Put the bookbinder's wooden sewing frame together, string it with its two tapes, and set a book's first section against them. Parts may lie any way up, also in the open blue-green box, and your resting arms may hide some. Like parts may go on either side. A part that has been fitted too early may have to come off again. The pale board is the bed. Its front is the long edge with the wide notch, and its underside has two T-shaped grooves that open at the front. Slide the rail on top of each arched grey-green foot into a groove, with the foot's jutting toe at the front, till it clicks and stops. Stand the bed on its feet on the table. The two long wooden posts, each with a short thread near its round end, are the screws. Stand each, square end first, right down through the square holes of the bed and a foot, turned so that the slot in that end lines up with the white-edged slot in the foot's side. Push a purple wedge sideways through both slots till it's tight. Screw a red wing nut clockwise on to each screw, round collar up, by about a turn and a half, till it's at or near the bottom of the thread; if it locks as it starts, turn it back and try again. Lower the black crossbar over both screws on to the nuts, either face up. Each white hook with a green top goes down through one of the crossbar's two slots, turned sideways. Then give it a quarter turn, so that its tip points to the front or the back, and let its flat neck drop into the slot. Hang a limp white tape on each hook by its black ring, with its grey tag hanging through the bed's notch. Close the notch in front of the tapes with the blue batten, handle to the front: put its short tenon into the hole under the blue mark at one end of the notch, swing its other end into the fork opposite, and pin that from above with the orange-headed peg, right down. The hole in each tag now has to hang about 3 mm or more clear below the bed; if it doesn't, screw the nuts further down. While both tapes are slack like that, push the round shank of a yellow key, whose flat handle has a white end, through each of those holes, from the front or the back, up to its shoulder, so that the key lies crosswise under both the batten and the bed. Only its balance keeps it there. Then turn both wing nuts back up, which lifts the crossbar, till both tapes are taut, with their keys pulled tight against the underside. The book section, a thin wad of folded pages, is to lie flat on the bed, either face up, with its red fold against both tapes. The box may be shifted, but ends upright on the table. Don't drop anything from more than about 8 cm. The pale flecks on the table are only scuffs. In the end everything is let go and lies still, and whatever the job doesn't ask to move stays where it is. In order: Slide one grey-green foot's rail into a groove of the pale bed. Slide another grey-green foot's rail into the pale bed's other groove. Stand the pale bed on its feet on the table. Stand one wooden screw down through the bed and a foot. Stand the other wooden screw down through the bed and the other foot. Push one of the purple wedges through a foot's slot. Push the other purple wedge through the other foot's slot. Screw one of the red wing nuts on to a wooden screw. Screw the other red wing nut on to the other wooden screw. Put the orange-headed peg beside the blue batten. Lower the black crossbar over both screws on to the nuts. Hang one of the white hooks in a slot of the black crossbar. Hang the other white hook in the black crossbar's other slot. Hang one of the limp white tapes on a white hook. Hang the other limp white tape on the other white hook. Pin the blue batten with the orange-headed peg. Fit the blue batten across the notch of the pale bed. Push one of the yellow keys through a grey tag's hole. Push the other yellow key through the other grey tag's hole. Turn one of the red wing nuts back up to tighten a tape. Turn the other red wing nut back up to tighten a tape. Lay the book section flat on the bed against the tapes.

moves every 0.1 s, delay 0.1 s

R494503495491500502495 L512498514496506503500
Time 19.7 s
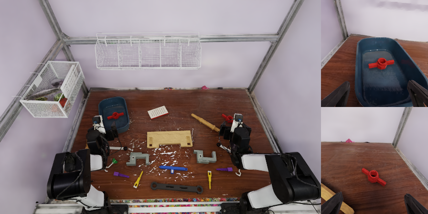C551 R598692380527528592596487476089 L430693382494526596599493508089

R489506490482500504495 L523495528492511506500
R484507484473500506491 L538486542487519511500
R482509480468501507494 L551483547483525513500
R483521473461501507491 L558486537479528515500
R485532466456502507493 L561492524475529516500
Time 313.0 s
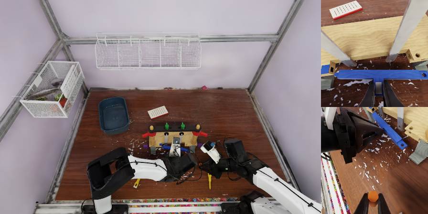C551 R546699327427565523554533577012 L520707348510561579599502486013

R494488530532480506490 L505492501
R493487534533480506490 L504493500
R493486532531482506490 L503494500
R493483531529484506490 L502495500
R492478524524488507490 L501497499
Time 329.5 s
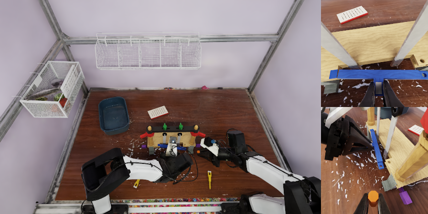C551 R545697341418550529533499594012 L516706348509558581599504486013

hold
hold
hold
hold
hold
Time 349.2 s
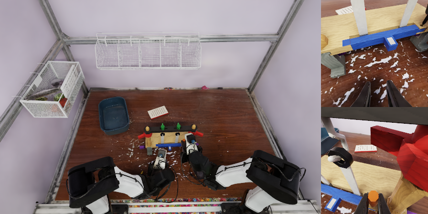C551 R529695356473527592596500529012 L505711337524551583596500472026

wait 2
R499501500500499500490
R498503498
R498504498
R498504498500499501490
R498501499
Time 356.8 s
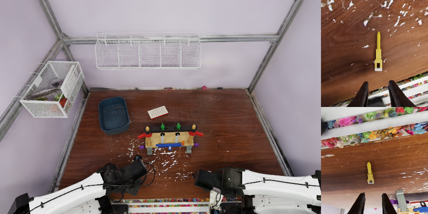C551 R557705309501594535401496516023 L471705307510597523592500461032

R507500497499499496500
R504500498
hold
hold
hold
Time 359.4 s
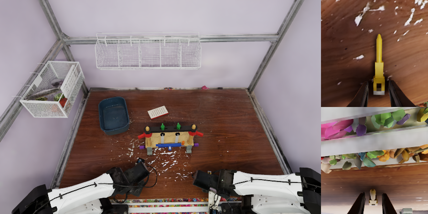C551 R558718311504594534401499515023 L472719309510597524592500460032

hold
hold
R501500500500500500477 L500500500500500500473
R500500500500500500477 L500500500500500500473
R501500500500500500493 L500500500500500500487
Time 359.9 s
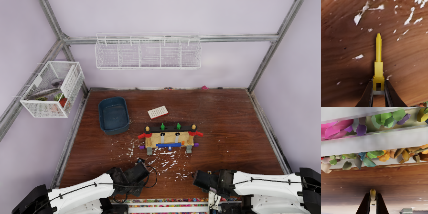C551 R558718311504594534401499515006 L472719309510597523592500460015

L500500500500500500491
L500500500500500500491
L500500500500500500491
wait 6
R502485501499503500495 L500487502500499500490
R503469502499505500495 L500474504500497500490
R506467505498513501495 L503472511500489500490
R509471506498519502495 L507476519501482499490
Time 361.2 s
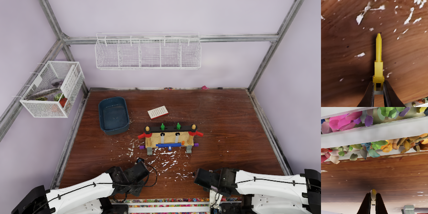C551 R559712312504594534402497519006 L473714310510597523593500462015

R516485505496525501495 L506490522500477500490
R519491503495527501495 L505499524500474501490
R515492503495528503495 L506501524501476501490
R512491504496528504495 L509498525504478498490
R510491504497528505495 L510498523505483497490
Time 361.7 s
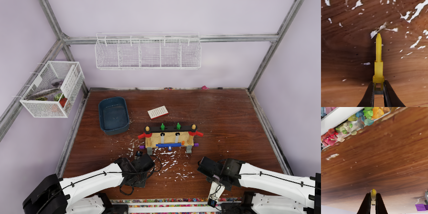C551 R566709315512596527413497550006 L475715316501598520599502487015

R510491504497528505495 L508500520505486498490
R510491503497529504495 L506502515505490498490
R510491503497529504495 L505503513505493498490
R510491502497529504495 L504502511505495499490
R510492501497529504495 L501504508503497500490
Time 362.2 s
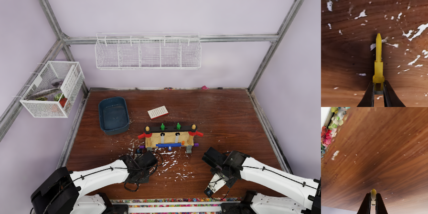C551 R572707317516597519436495577006 L477717320501597523600499497015

R510492501497529504495 L498505506502497501490
R509491501497529504495 L497505504502498501490
R509491501497529504495 L497503504502498501490
R509491500497529504495 L497502504502498502490
R508491499497529503495 L497501504502498502490
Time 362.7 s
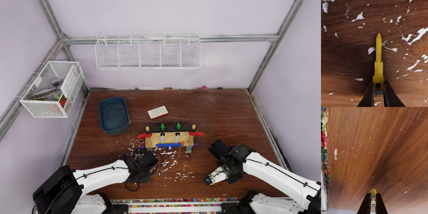C551 R577705318517598511468495595006 L477718320502597524600499498015

R508491499497529503495 L496501503502498502490
R505491501497529503495 L496500503
R504492502497529503495 L496500502
R501493503497529503495 L497500502
R500493504497529503495 L497500501
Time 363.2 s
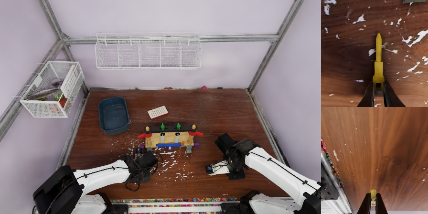C551 R581703318516599502503498600006 L477718321501597525600499499015

R497493505498530503495 L498501501
R495494507498530503495
R493494508498530503495
R491495510497531503495
R489496511497531503495
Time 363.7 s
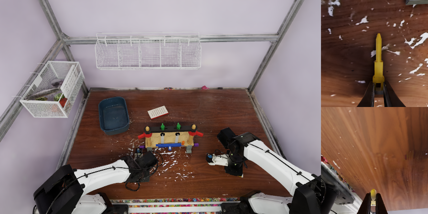C551 R581702321513599494536501593006 L477719321500597526600500499015

R487497512497532502495
R486498513497532502495
R486498514497532501495
R486500515497532501495
R486501516497532500495
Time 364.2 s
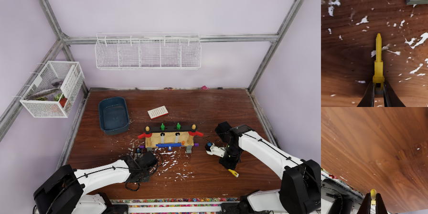C551 R578703326509599486567505574006 L477719321500597526600500500015

R486502516497532500495
R486502517497532500495
R486503518497532499495
R486504519497532499495
R486505519496532499495
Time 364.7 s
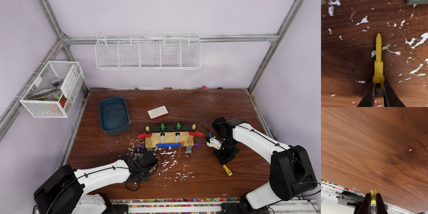C551 R574705331504598479589506546006 L477719321500597526600500500015

R486506519496532498495
R486507520496532498495
R486509519496532497495
R487510519496532497495
R487511520496531496495
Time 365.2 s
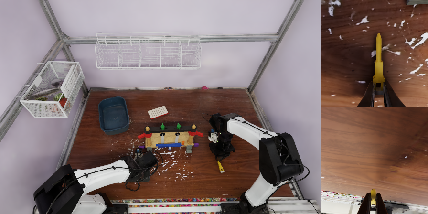C551 R571708336499596471599504512006 L477719321500597526600500500015

R487513520495531496495
R487514520495531496495
R490517517496525497495
R491519514498520498495
R493517510499513499495
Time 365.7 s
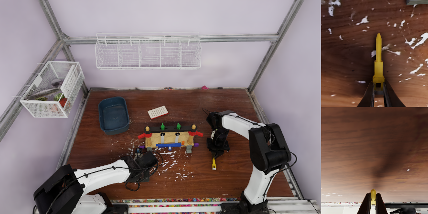C551 R568714341494594466598499481006 L477719321500597526600500500015

R494515508500508499495
R496510506500505500495
R497508503500504500495
R498506501499503500495
R499505500498503499495
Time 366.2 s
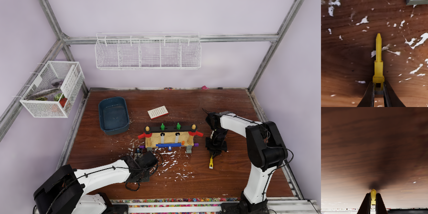C551 R567717343492594468597500476006 L477719321500597526600500500015

R499504501498503499495
R499504501499503499495
R498503501
R498501502
R499501501
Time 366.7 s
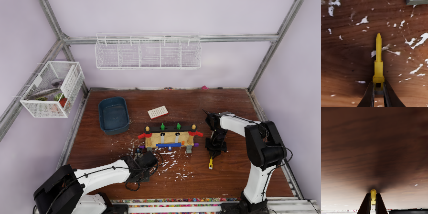C551 R567718343492594467596499473006 L477719321500597526600500500015

hold
hold
hold
R499500501500499500522 L500500499499500500521
R499500501500499500522 L500500500499500500521
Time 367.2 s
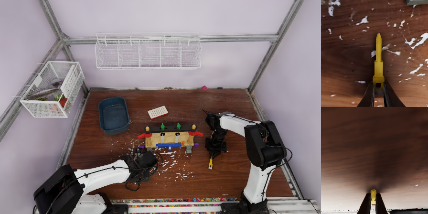C551 R567718343492594467596499473010 L477719321500597526600500500019

R500500501500499500517 L500500499499500500516
hold
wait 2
R501494500 L500492498
R501490500501500501500 L500484497500501500500
R502486500 L501473496
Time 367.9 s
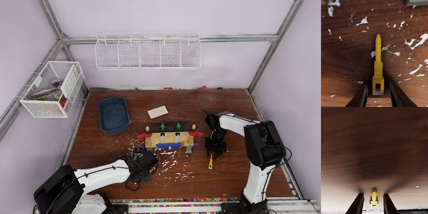C551 R567718343492594467596499473027 L476718321499597525600501500035

R502482499 L503463496
R503474500 L504461494507501499500
R504467501 L502465490513500500500
R503463498505499499500 L498478488522499501500
R502462494509498497500 L495486492529497501500
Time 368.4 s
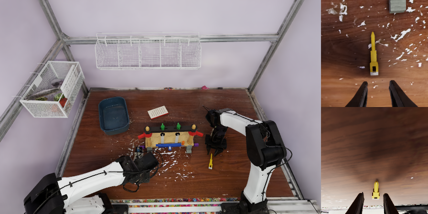C551 R566712346491595469596500472027 L479707317503594534600499495035

R501471487515498495500 L492494496534495501500
R501483482520499493500 L492495500537493500500
R501495480523500491500 L495491505538492497500
R501500487526502491500 L497489507538492495500
R501500495530503492500 L498487508532492493500
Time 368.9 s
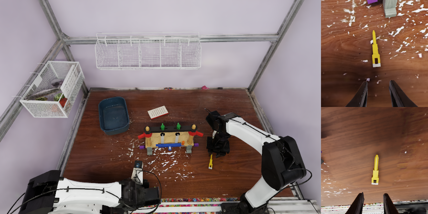C551 R565705338497599489597500477027 L477709312501575566600506492035

R501500499532504492500 L499487508527493492500
R501499500532505492505 L498486508519494493500
R500498502533505493505 L497488507513496495500
R501497502533506493500 L496489506509498497500
R502496501534506494500 L497491505506499499500
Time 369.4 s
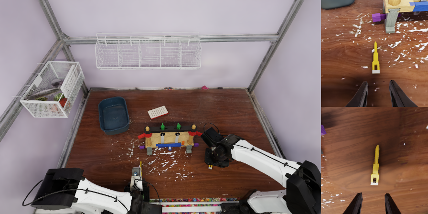C551 R563707331506598521598499479032 L478707313501561579600500499035

R502494502534507494500 L496492504505500501500
R502493502535507494500 L496493503505501501500
R502492502535508495500 L497494502504501501500
R503492501536508496500 L498496501
R505490501536509497500 L499498501
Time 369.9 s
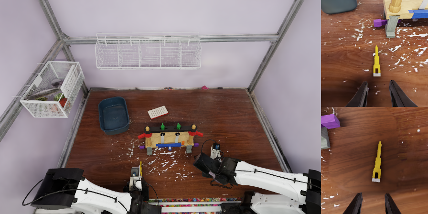C551 R561708325513584552598496481032 L477706314501558582600500499035

R505489501537508497500
R506489502533508498505
R508489503529507498505
R510488506522507501500
R510488507516505501500
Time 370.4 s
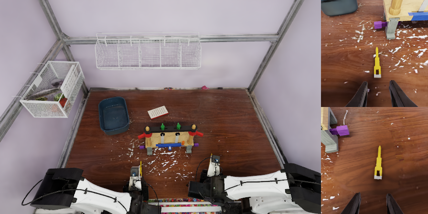C551 R559708322519565573597497477036 L476705314501557582600500499035

R510489507512504501500
R509491506509502499500
R508493505508501498500
R508494505507500497500
R507495504505500497500
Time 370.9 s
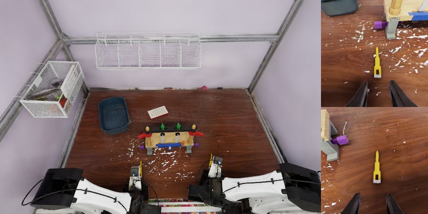C551 R561706324521560577596501473036 L476705314501557582600500499035

R505496503504499498500
R502497502
hold
hold
hold
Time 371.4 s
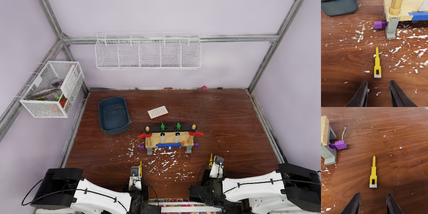C551 R562705324522557579596500473036 L476705314501557582600500499035

hold
hold
hold
hold
R502510506499501500500 L499509507
R504519513 L498518515500499500500
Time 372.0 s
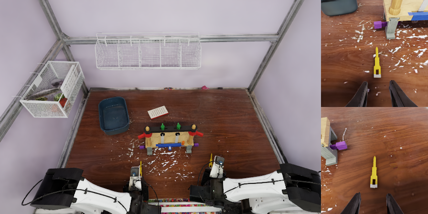C551 R562705324521557579597500474036 L477706314501557582600500498035

R504525516 L499524518
R500527517499501501500 L506524518
R493522514 L512519513500502498500
R490518511500500503500 L513515509500502497500
R490515508500499504500 L513511506500502497500
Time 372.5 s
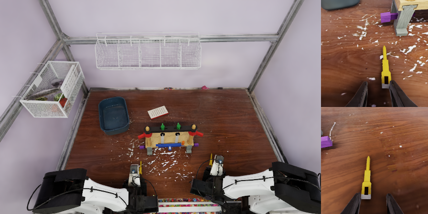C551 R566714329525557578596497472036 L474715320498558582600503501035

R492514506499500504500 L510511504500501497500
R495510504499500503500 L507508503
R495507503499500503500 L505505502
R496505501 L504502502
R498505501 L503501501
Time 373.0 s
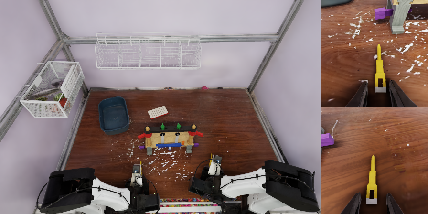C551 R564716331523556579596500473036 L476717321500557582600501499035

R498505501 L501502501
R499505500 L501502501
R499505500
R499504499
R499503499
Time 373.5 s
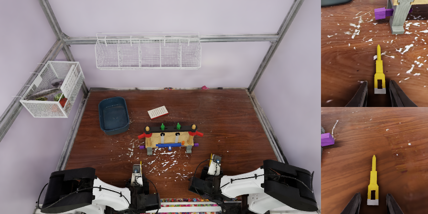C551 R564717331523557579596500472036 L476718321500557582600501500035

hold
hold
hold
hold
R500500500500501500470 L500500499499500500471
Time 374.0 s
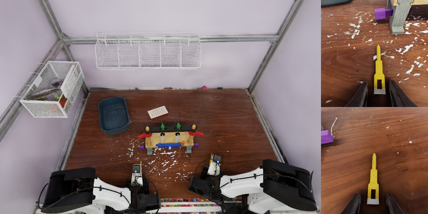C551 R564717331522558578596500472036 L476718321500557582600501500035

R500500500500501500470 L500500499499500500471
R500500500500500500486 L501500499499500500486
R500500500500500500492 L501500499499500499491
R500500500500500500492 L501500499499500499491
R500500500500500500492 L501500499499500499491
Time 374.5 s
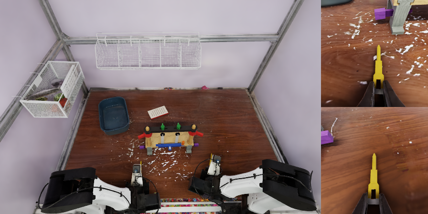C551 R564717331523558578596500472015 L476718321500557582600501500015

hold
hold
hold
hold
hold
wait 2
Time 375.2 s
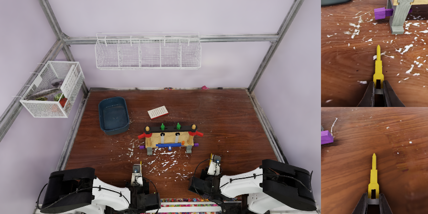C551 R564717331523558578596500472015 L476718321500558582600501500015

R501486501 L502486501
R501473501499500500490 L503471501
R503458509494501499490 L515466504
R505449516489502498490 L522468507503498503490
R511453519484503494490 L530481510504498506490
R514461516480500491490 L536488512504497505490
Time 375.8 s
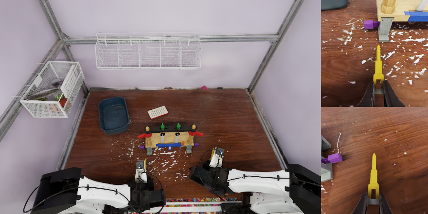C551 R564702337525563573594504465015 L485708321502561579600498499015

R513475510481497491490 L541493515504497503490
R510483505483496492490 L545496518505497501490
R505491499489495495490 L538498520505497500490
R501495497493495497490 L532498521505498500490
R499498497497496498490 L521496523505499500490
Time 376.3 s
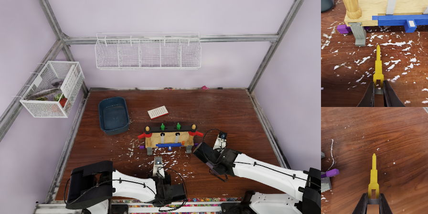C551 R568695340530573561593492465015 L501709326497562578600500503015

R498497499499497499490 L515495525506500500490
R498495501 L508496519506500500490
R497495502 L506496513506501501490
R497495502 L505496507505501501490
R497495502 L504496506505500501490
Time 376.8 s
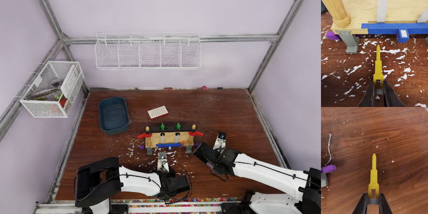C551 R568696339530574560594489467015 L505709331498562579600500503015

R498496502 L502496506505500501490
R499497501 L502496506505500501490
R499498501 L501495506505499501490
R499498501 L500495505505499501490
L499495504504499500490
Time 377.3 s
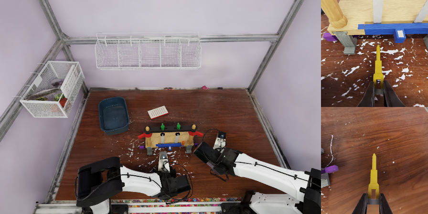C551 R568695340529574561594490467015 L505709331498560580600501502015

L499496503
L499498502
hold
hold
hold
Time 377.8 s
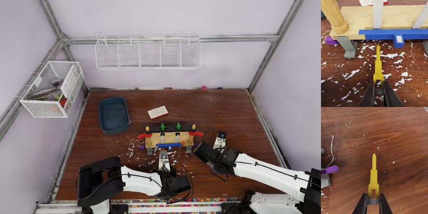C551 R568695340529574561594490467015 L506708332498558582600500503015

hold
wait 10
L500499502
L500499505499499500490
L500499506
L502499507
